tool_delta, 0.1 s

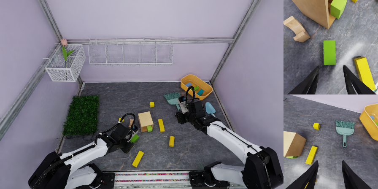R 234 740 463, -24 72 65, 94 0 35, 55. L -75 837 318, 34 88 34, 71 0 -71, 55. Camera 878, 0 77 64, 100 0 0

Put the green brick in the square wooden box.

R500500500500500500501 L503497517502502499499
